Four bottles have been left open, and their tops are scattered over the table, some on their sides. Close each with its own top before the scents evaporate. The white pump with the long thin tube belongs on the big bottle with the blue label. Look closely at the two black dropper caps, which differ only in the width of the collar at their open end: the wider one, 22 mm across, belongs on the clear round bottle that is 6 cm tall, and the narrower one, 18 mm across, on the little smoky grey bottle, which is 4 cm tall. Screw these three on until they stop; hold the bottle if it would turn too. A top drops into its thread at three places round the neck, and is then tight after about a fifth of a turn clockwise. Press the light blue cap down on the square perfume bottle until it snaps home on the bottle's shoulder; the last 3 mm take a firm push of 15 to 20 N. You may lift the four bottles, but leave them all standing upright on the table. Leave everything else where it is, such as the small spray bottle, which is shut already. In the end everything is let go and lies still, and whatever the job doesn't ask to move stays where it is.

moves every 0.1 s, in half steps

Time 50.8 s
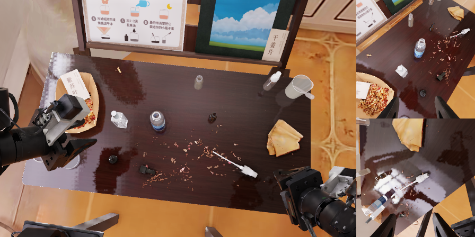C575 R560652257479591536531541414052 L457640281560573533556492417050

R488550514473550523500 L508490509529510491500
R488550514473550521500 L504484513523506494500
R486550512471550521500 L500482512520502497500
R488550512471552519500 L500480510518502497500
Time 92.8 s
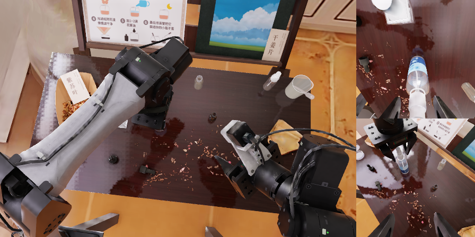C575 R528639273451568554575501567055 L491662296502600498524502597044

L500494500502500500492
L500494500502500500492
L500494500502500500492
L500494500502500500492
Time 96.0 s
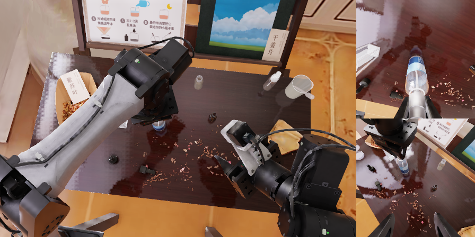C575 R528639273451568554575501567055 L491662295501600498597499523021

L495524497495582505500
L495524497495584505500
L495524497495584505500
L495524497495582505500
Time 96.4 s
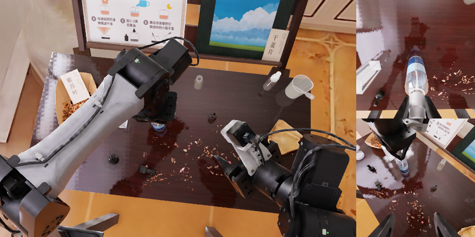C575 R528639273451568554575501567055 L491662295501600498599499485021

L495524497495582505500
L495524497495582505500
L495524497495582505500
L495524497495584505500
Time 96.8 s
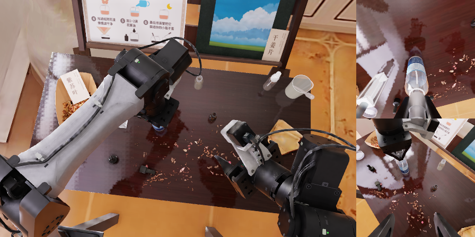C575 R528639273451568554575501567055 L491662295501600498587499450021

L495524497495584505500
L496524499495584505500
L496526499495582505500
L496524499495582505500
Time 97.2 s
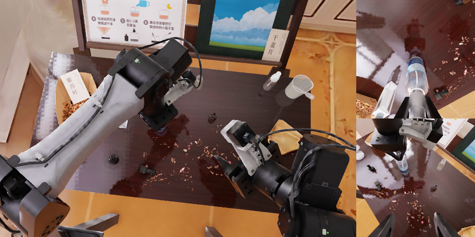C575 R528639273451568554575501567055 L490662295500600499562499422021

L498512500498562502500
L501500504502540500500
L501502504502522500522
L501502504500514500522
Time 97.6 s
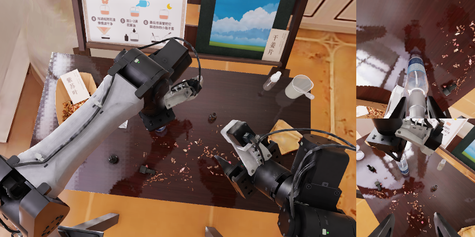C575 R528639273451568554575501567055 L490662295500600499547499412035

L501502504500510500514
L501502504500506500500
L501502504
L501502504
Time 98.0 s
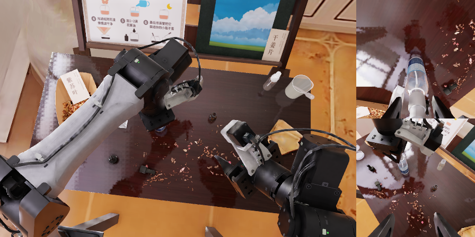C575 R528639273451568554575501567055 L490662295500600499545499411042

L501502504500458500500
L501502504498410500500
L501502504498370500500
L501502504498348500500
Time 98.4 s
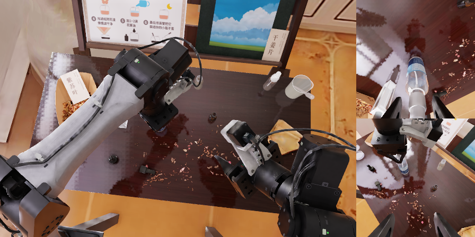C575 R528639273451568554575501567055 L490662295500600499576499434042

L501502504498338500500
L500502502498334500500
L500502502498332500500
L500502502496330501500
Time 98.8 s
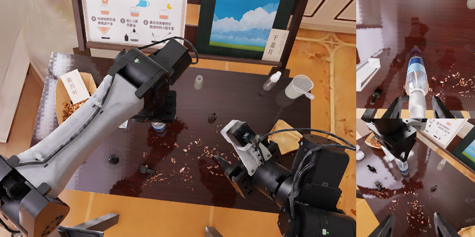C575 R528639273451568554575501567055 L491662295501600498600499507042

L500502502496328499500
L500502502498328498500
L500502502498328498500
L500502502496328499500
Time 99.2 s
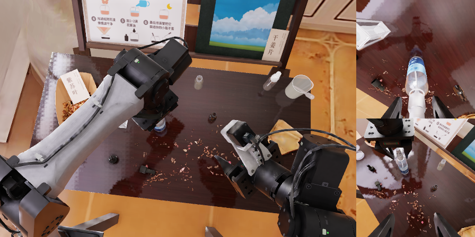C575 R528639273451568554575501567055 L491662296502600498564500577042

L500502502498374500500
L500502500498422500500
L500502500500458500500
L500502500500478500500
